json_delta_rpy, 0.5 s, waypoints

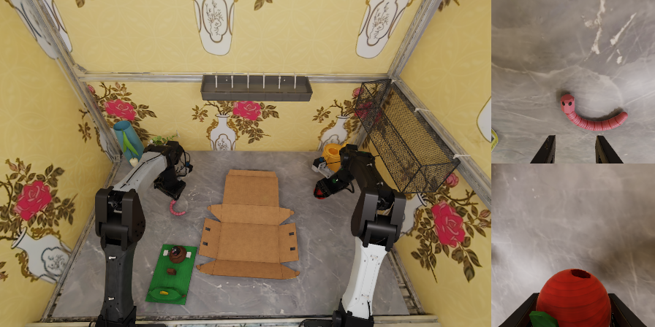R 467 -346 62, 15 31 -94, 51 -84 -20, 57. L 451 252 68, 2 9 -100, -52 -85 -8, 33. Camera -68 -16 845, 66 -2 -75, -2 -100 1

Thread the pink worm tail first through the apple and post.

{"right": {"rotation": {"roll": 0.1, "pitch": 0.0, "yaw": 0.0}, "grip": 0.45}, "left": {"position": {"x": 6.7, "y": 10.8, "z": -13.7}, "rotation": {"roll": 1.1, "pitch": 1.6, "yaw": -1.8}, "grip": 0.36}}
